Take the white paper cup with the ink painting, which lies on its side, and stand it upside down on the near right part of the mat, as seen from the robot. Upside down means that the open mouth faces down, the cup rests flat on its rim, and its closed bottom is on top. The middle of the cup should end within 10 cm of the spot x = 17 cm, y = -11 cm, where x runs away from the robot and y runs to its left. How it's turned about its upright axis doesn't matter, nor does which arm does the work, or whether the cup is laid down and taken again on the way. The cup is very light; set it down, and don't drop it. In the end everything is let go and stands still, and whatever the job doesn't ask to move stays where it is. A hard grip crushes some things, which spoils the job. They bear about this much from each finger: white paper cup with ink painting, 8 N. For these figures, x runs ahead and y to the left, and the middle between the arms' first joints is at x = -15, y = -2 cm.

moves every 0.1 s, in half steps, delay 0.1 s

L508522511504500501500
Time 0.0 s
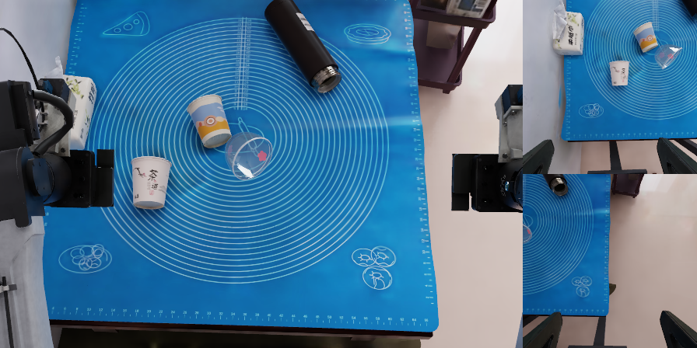C565 R576692333501588547600499499092 L442691334505589546600497497092

L515544521506500501500
L521562523508498501500
L525564522512496500500
L524558518514496500500
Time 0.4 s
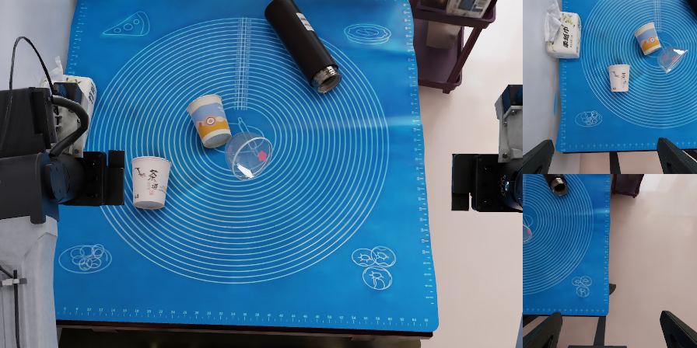C565 R576692333501588547600499499092 L444700339505587548600497496092

L522560516512496500500
L522564518514496502500
L522562518512496502500
L518566515512496502500
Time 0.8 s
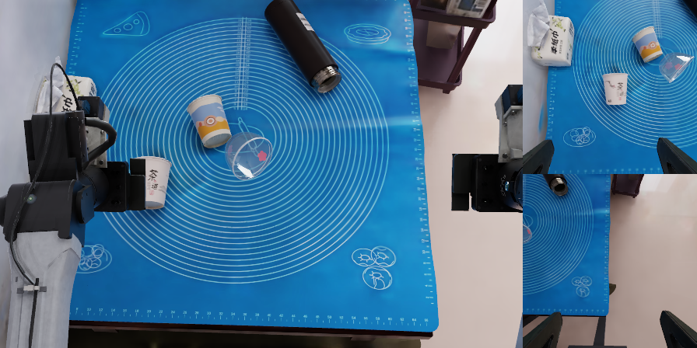C565 R576692333501588547600499499092 L447711343504584554600497496092

L516566517514494502500
L516564515512494502500
L514564512512496502500
L512558512512496502500
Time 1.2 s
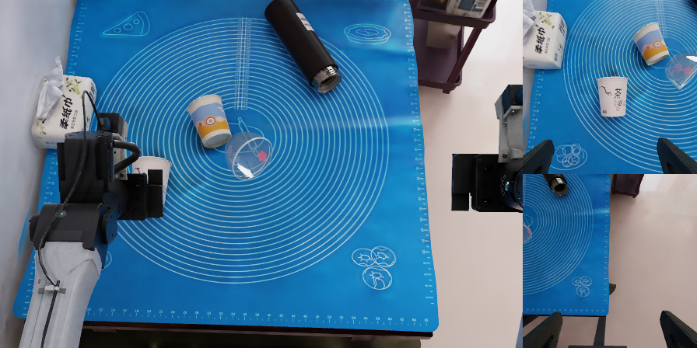C565 R576692333501588547600499499092 L451724347503580560600498497092

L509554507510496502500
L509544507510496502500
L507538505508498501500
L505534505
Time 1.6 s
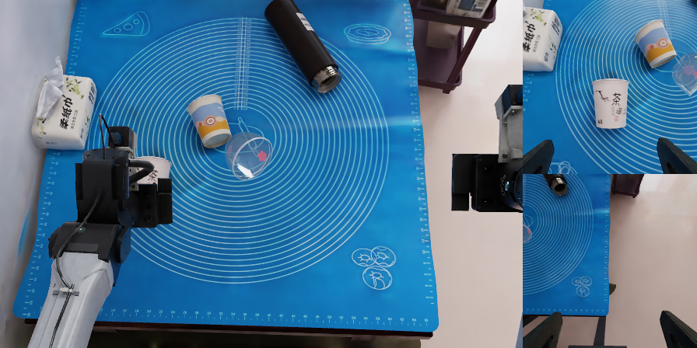C565 R576692333501588547600499499092 L453735350502575566600499499092

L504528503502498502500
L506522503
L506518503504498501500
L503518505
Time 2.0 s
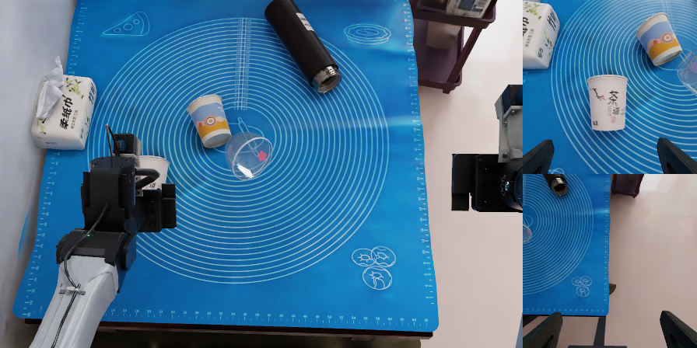C565 R576692333501588547600499499092 L453739350501574567600499499092

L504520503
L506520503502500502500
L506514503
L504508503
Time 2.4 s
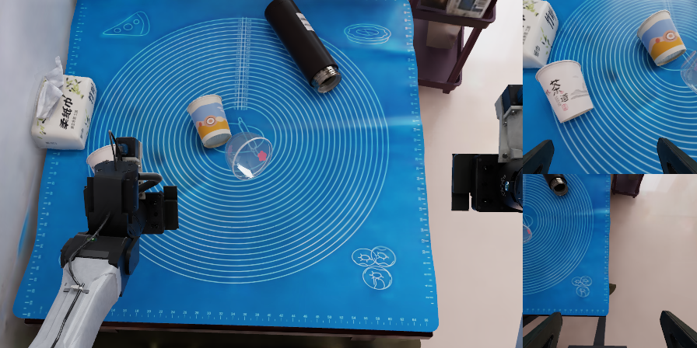C565 R576692333501588547600499499092 L453742351501573568600499500092

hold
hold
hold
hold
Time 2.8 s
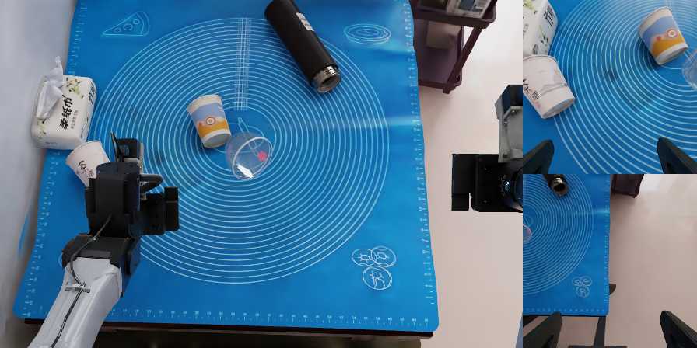C565 R576692333501588547600499499092 L453743351500573568600500500092

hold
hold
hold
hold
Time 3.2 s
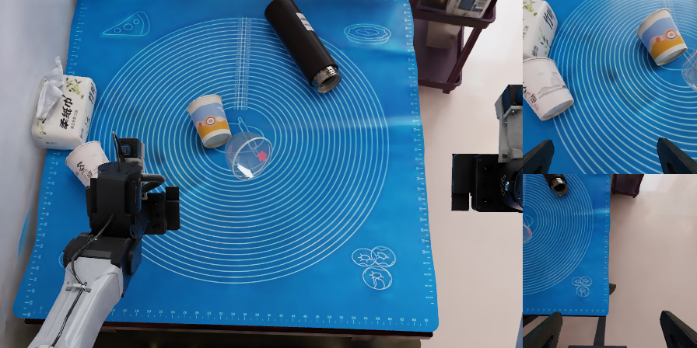C565 R576692333501588547600499499092 L454743351500573568600500500092

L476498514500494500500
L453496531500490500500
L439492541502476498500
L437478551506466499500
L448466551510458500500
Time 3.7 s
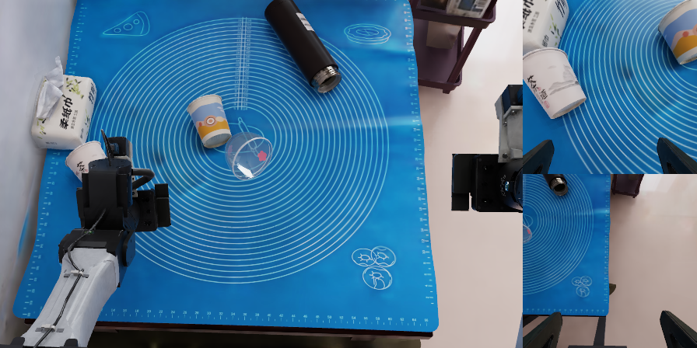C565 R576692333501588547600499499092 L448747353495576565600500507092

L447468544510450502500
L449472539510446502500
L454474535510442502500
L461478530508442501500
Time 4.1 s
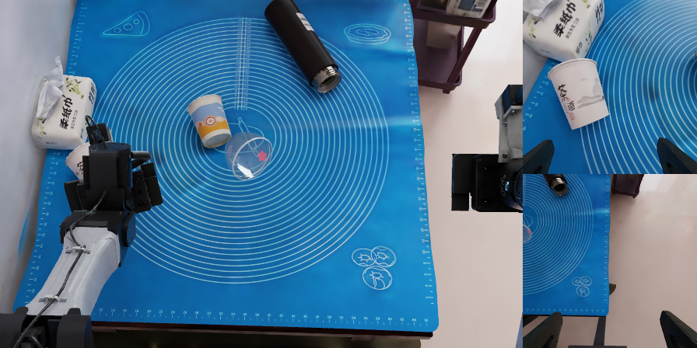C565 R576692333501588547600499499092 L441746358479575563595501530092

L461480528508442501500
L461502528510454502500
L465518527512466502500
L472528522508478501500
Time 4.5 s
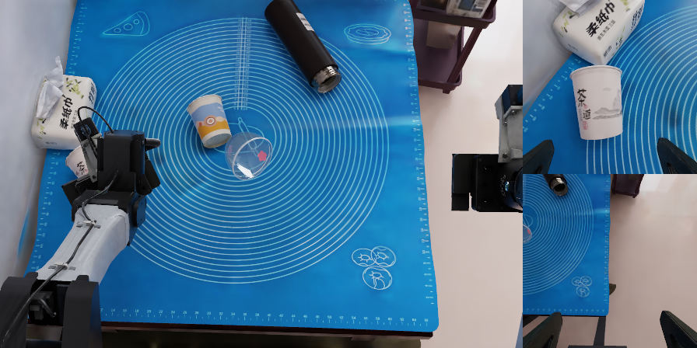C565 R576692333501588547600499499092 L436749361464574556585502552092

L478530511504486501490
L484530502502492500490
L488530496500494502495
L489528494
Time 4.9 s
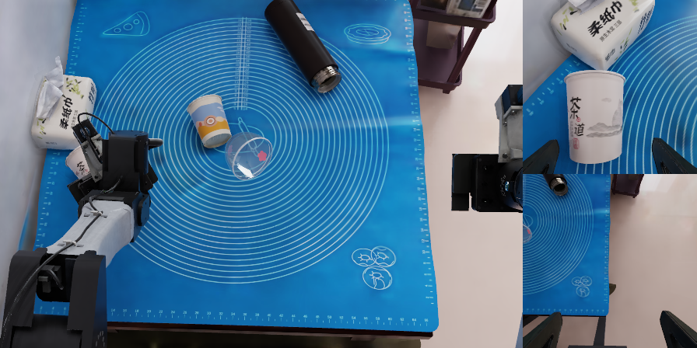C565 R576692333501588547600499499092 L435754364461572557582500557083

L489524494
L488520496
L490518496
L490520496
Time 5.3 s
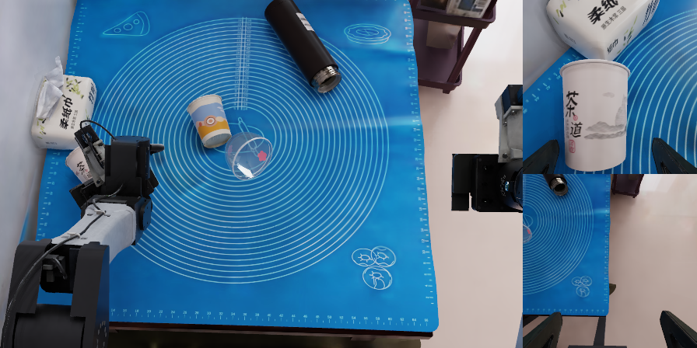C565 R576692333501588547600499499092 L435757364460572557582500557083

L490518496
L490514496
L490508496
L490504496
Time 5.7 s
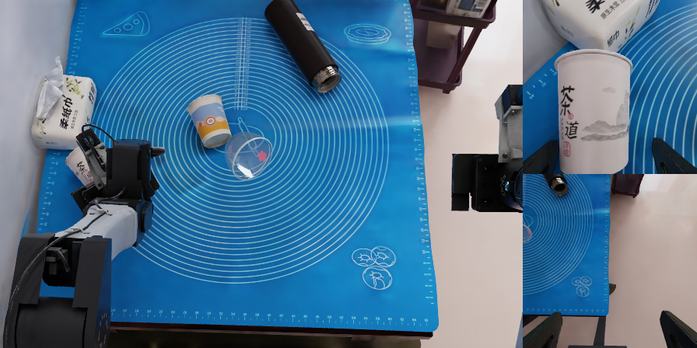C565 R576692333501588547600499499092 L435760363460572556582500557083

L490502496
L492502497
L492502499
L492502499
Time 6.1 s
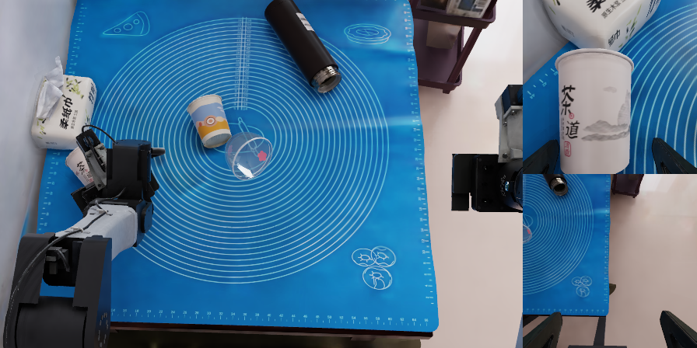C565 R576692333501588547600499499092 L435760363460572556582501558083

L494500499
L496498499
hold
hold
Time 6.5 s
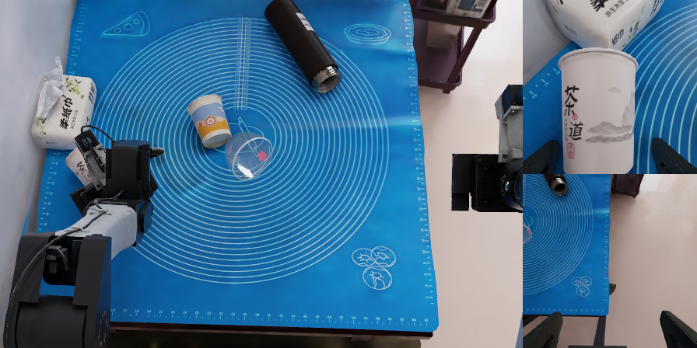C565 R576692333501588547600499499092 L434760363459572556581501558083

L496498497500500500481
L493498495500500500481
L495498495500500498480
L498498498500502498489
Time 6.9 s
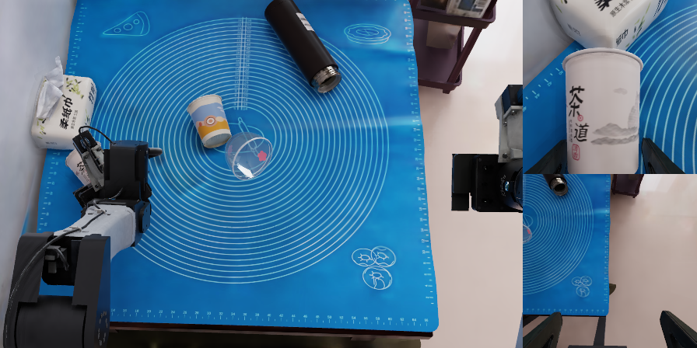C565 R576692333501588547600499499092 L433760363459573555581501559065

L504494503502502498495
L504494503
L506494503
L506494503
L506494503
L506494503
L506494503
L504494501
L504494503
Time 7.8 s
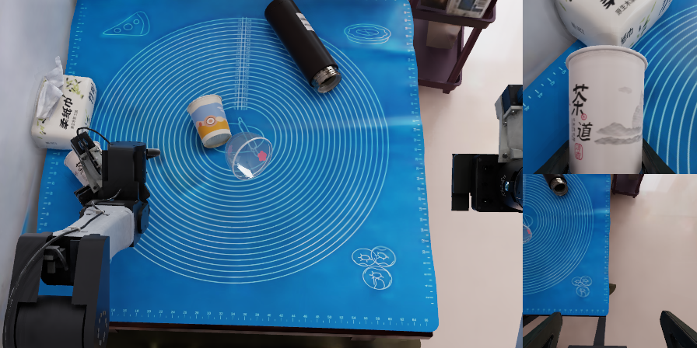C565 R576692333501588547600499499092 L432761362458573554580502560055

L504496503
L502496502
L500496502
hold
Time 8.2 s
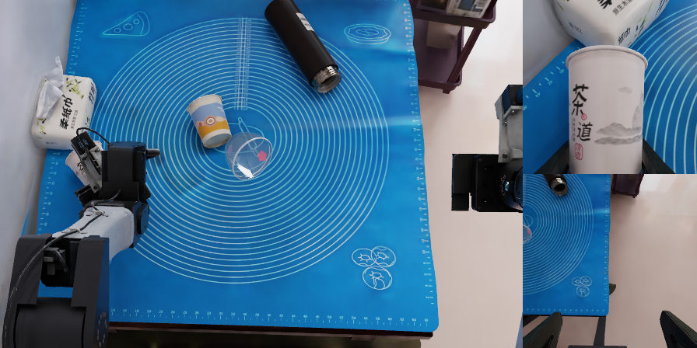C565 R576692333501588547600499499092 L433760362459573555581500559055

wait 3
L506468499504500503500
L512438498505500505500
L527420496497496493500
L542416502487492480500
L559418513487486468500
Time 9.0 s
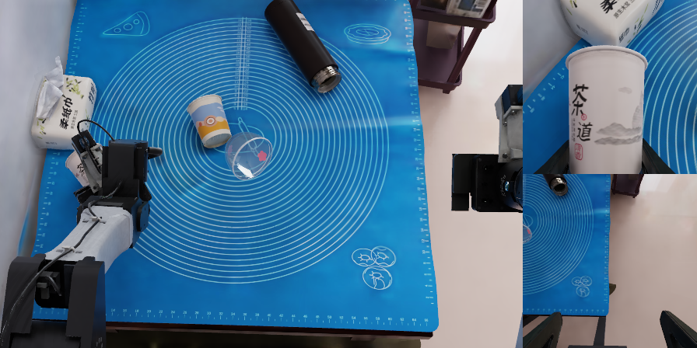C565 R576692333501588547600499499092 L435754358460577549581505558055

L574424518490482460500
L587438513490480458500
L594454510488480458500
L579476510489482464500
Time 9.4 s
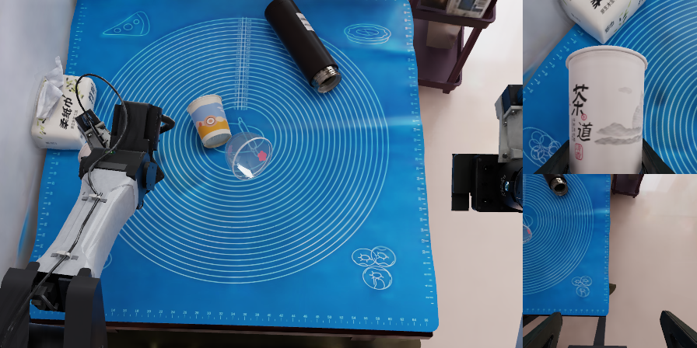C565 R576692333501588547600499499092 L445741356471588537578500562055

L580490504487482466500
L585492499483482467500
L587490499483484469500
L591492500483484467500
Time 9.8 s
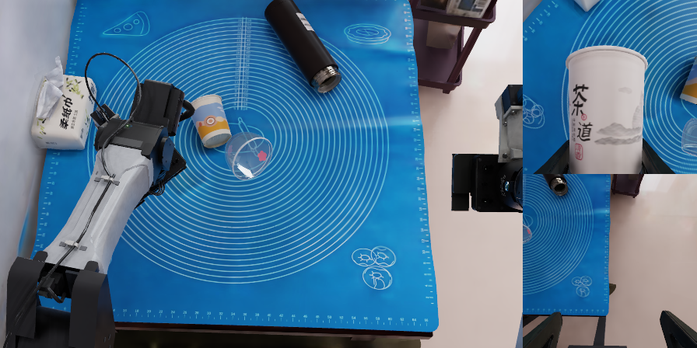C565 R576692333501588547600499499092 L457737355483595527574494567055

L594494496481484467500
L596496495481484469500
L600498493479484468500
L601500491477482468500
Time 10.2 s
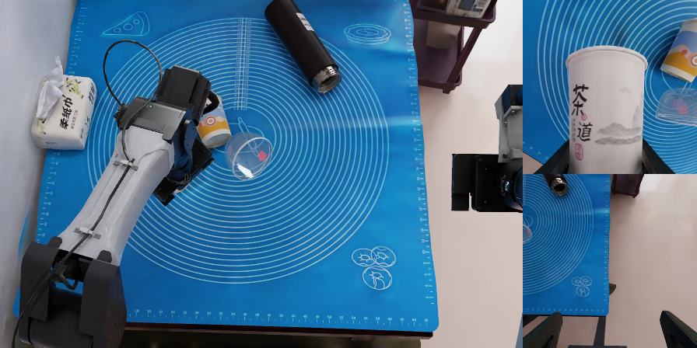C565 R576692333501588547600499499092 L470735353496598518569490572055

L601502489477482468500
L601504487475482468500
L603506486475484468500
L601506485474484470500
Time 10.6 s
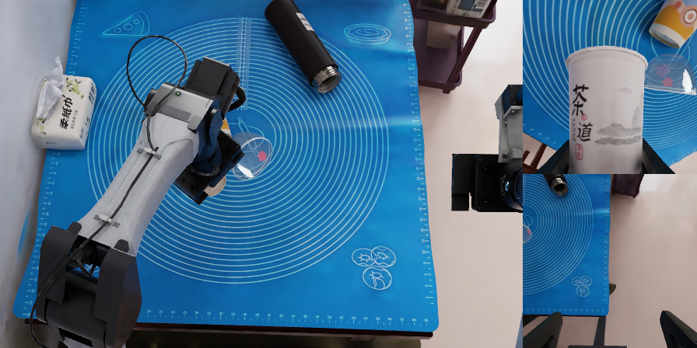C565 R576692333501588547600499499092 L485733351509599509563487576055

L602510481470484469500
L602510481469484467500
L594510484470484469500
L594512480468484469500
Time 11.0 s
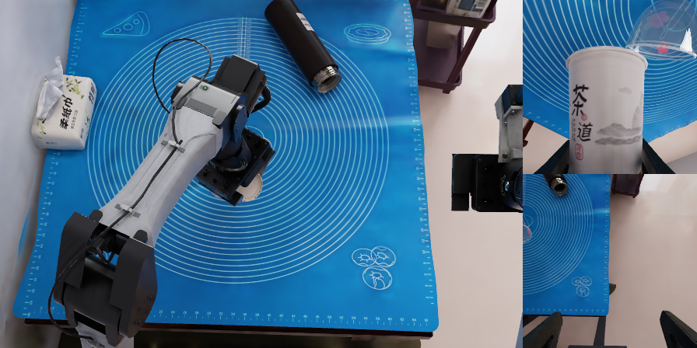C565 R576692333501588547600499499092 L497733349522597500558486580055

L600512479467484467500
L586514481470486471500
L588516483467486467500
L592518484463484464500
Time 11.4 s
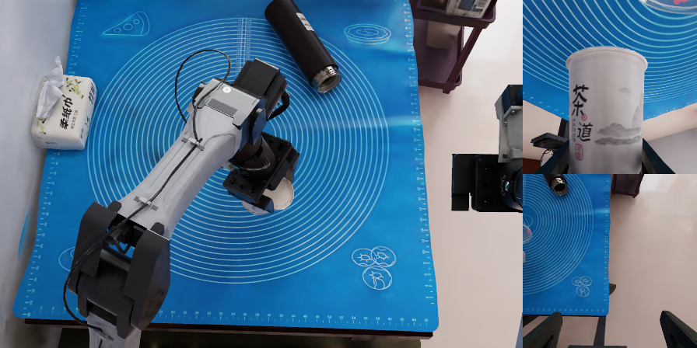C565 R576692333501588547600499499092 L511734345539592489551488585055

L592526480458484459500
L587530475456484459500
L559528473460488472500
L547536469455488475500
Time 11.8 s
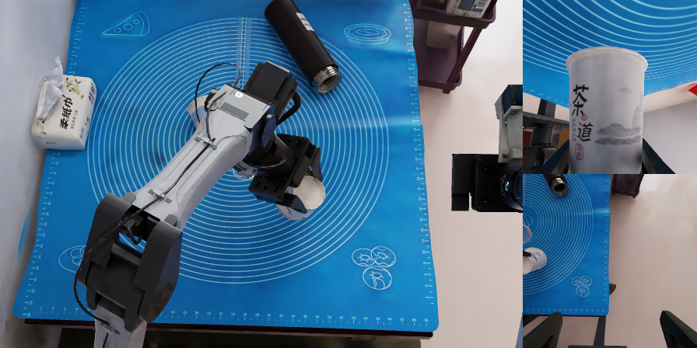C565 R576692333501588547600499499092 L523735345558580484543487589055

L544540475458490473500
L539542474459490475500
L526544474462494484500
L518538478469494489500
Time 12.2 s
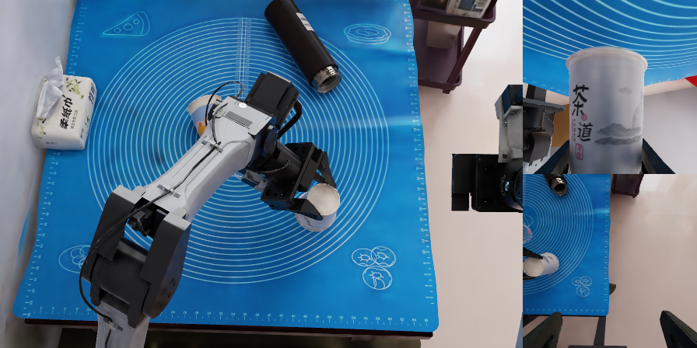C565 R576692333501588547600499499092 L529738344568570479538491592055

L515538484475496492500
L513540484476496496500
L510542485478498497500
L510544485478498499500
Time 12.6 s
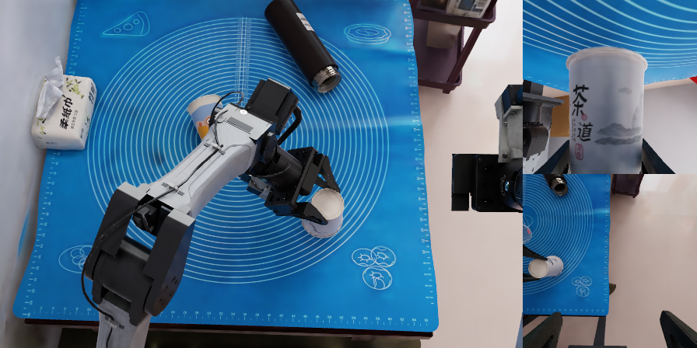C565 R576692333501588547600499499092 L531740343572565476536494593055

L510544485478498499500
L508538485480498499500
L506532485482498499500
L506528485482498501500
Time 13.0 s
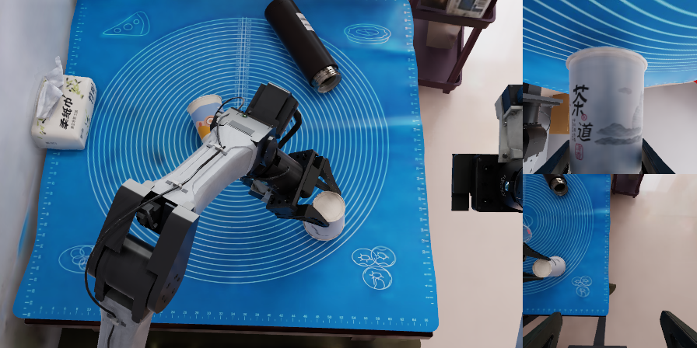C565 R576692333501588547600499499092 L532743343574563475536495593055

L504526486484498502500
L506526487484500502500
L504526486484500502500
L504522488486500502500
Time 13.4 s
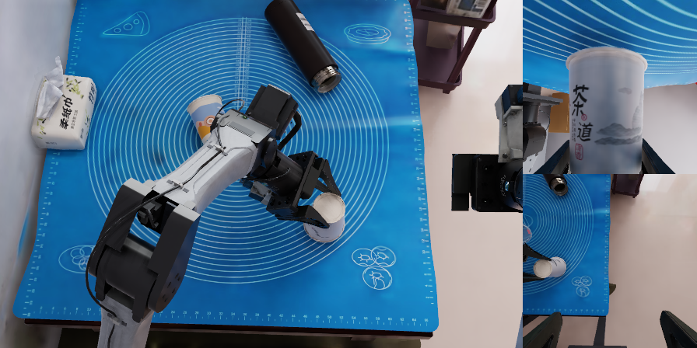C565 R576692333501588547600499499092 L532744342574562474535497594055

L504512490490500500500
L503502494
hold
hold
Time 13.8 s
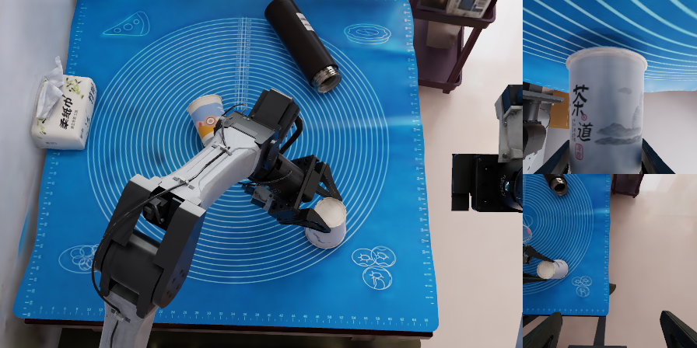C565 R576692333501588547600499499092 L532746341574561472535501594055

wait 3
L500504502
L500510502
L500514502
L500516500
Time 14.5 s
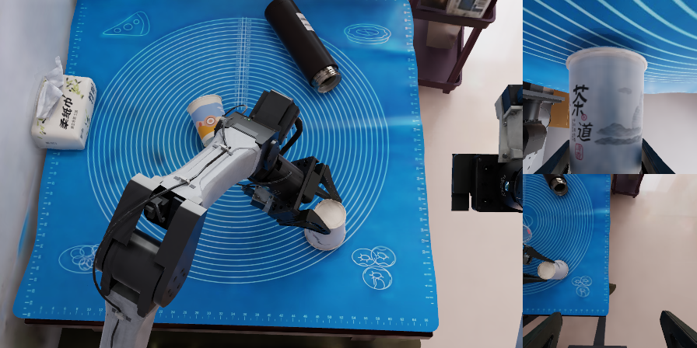C565 R576692333501588547600499499092 L532747341574561471535503594055

L500516500
L498516500
L498514500
L498516500
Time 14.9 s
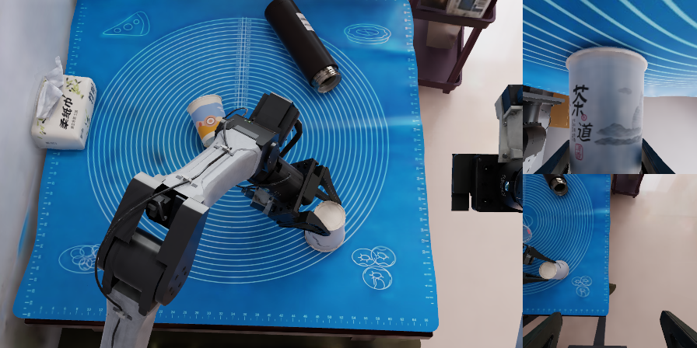C565 R576692333501588547600499499092 L532748341574561470535503594055

L498520502
L500500500500500500500
hold
hold
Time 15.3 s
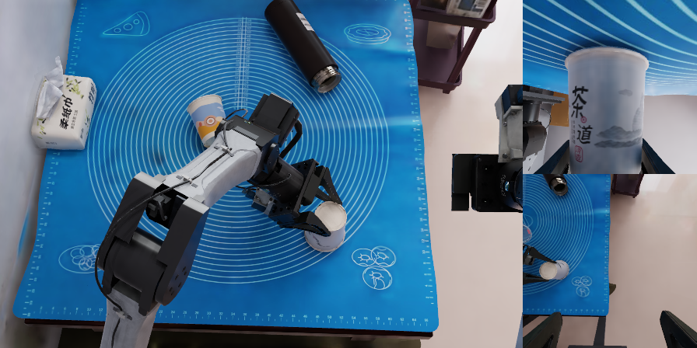C565 R576692333501588547600499499092 L533748341574560470535503594055

hold
L500500502502500500523
L500498502502500500523
L497494504502500500525
L495486503502500500515
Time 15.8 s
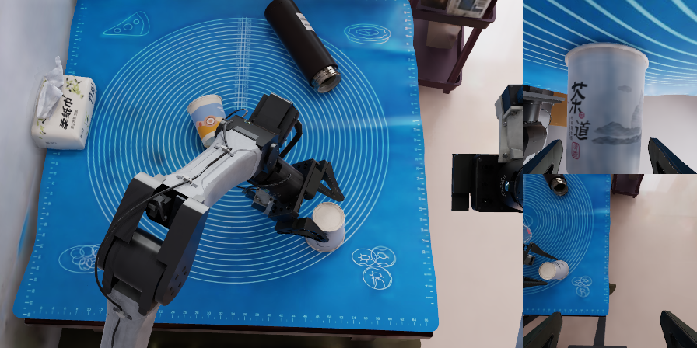C565 R576692333501588547600499499092 L533748341574560470535503594081

L487466508502500500507
L481446515
L478416527511500494500
L472396536515500492500
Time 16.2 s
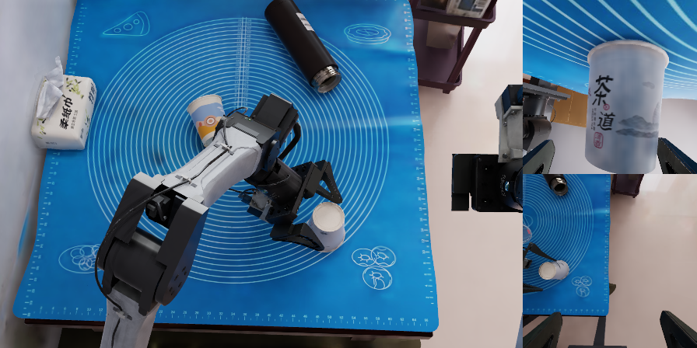C565 R576692333501588547600499499092 L531746338572560466536510593091

L470392538518500491500
L474390538522500487500
L484416528522502487500
L491436521520502489500
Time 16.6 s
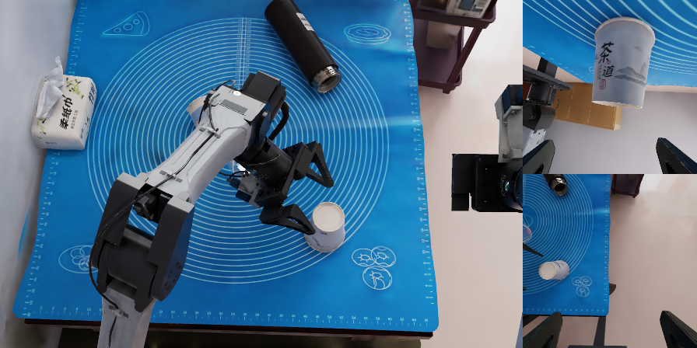C565 R576692333501588547600499499092 L526736341572561465535512593091

L496450516518502491500
L496454514516500490500
L496456514516500490500
L496456512516500490500
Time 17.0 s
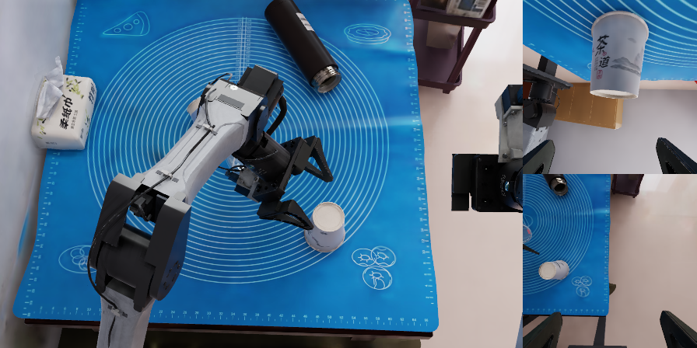C565 R576692333501588547600499499092 L526734342572561466536510593091

L496460512513500492500
L499470508509500493500
L499486504
hold
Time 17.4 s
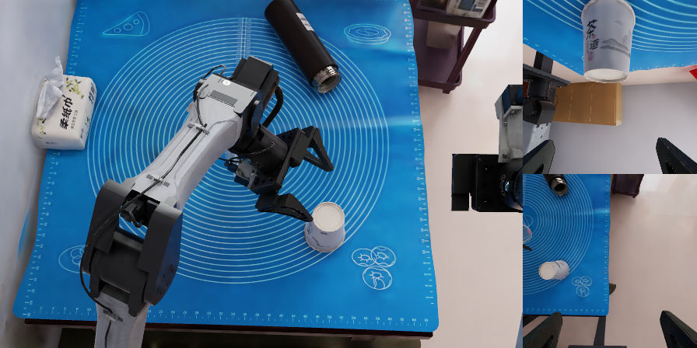C565 R576692333501588547600499499092 L526729344574560470536502593091

hold
hold
hold
hold
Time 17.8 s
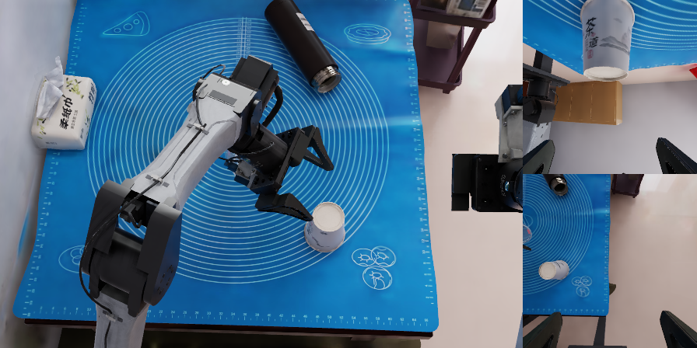C565 R576692333501588547600499499092 L526729344575559470536502593091

hold
hold
hold
hold
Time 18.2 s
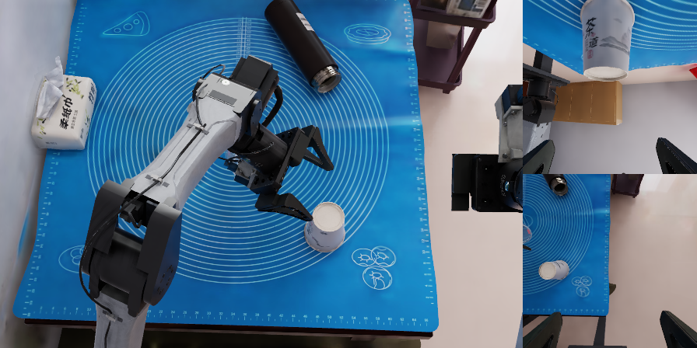C565 R576692333501588547600499499092 L526729344575559470536502593091

hold
hold
hold
hold
